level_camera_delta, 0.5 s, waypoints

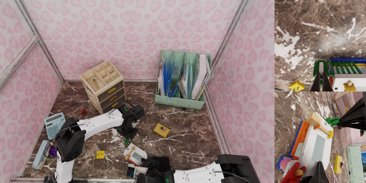R 23 836 222, -37 56 74, 20 -73 65, 0. L -60 830 349, 1 100 -2, 84 -2 -55, 7. Camera 912, -1 77 63, 100 1 0

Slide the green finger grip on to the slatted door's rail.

R517524495494498489500 L500512500500500500493
